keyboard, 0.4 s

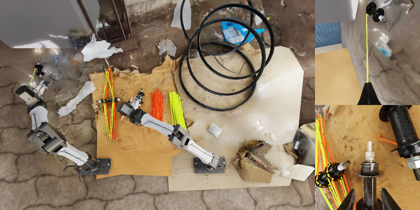R -168 1107 349, -28 78 56, 79 52 -33, 41. L -765 996 413, -68 46 56, 31 88 -35, 2. Camera 1170, 2 95 31, 100 -2 0

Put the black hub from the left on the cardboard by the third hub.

R> d74 r47 w8 e8 L> a1 r1 x2
